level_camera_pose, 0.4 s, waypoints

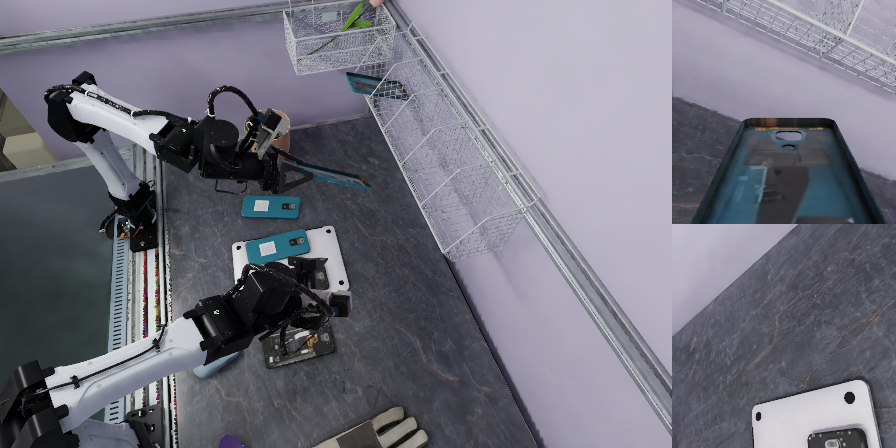R -24 721 353, 61 52 59, 7 72 -70, 92. L -71 625 567, 93 31 20, 33 -43 -84, 76. Camera 929, 0 82 57, 100 0 0
R494680338561552559507572430092 L482656392593531520533457416076

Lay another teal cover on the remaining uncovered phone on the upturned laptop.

R495676364567528569477596484093 L478665391595529510531410469062
